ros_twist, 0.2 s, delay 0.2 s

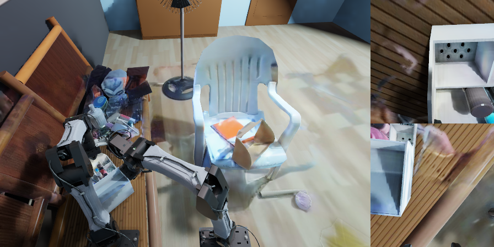R 226 143 546, 27 27 -93, 76 -65 3, 33. L 347 400 432, -12 11 -99, -74 -67 2, 3. Camera -109 -60 1222, 65 -1 -76, -2 -100 0

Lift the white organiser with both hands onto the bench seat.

right_twist: {linear: {x: -0.011, y: -0.020, z: 0.012}, angular: {x: 0.00, y: 0.00, z: 0.00}}
right_gripper: {position: 0.034}
left_twist: {linear: {x: 0.003, y: -0.001, z: 0.000}, angular: {x: 0.00, y: 0.01, z: -0.25}}
left_gripper: {position: 0.000}
